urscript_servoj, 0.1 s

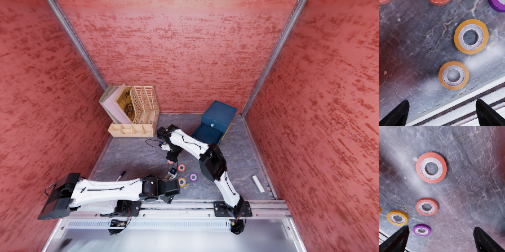R joints 49 128 116 -83 2 -17, 274 7 96, -1 -9 -100, 92 -39 3, 81. L joints -79 82 50 -50 -13 -47, 85 61 69, 24 -8 -97, -51 -86 -6, 80. Camera -53 -61 797, 63 0 -77, 0 -100 1
servoj([0.8570, 2.2269, 2.0268, -1.4474, 0.0383, -0.2977]) # right
rq_move(19) # right
servoj([-1.3847, 1.4306, 0.8754, -0.8785, -0.2224, -0.8211]) # left
rq_move(21) # left

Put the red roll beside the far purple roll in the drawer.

servoj([0.8919, 2.2457, 2.0559, -1.3088, -0.0161, -0.3449]) # right
rq_move(16) # right
servoj([-1.3863, 1.4156, 0.8999, -0.8855, -0.1933, -0.8530]) # left
rq_move(18) # left
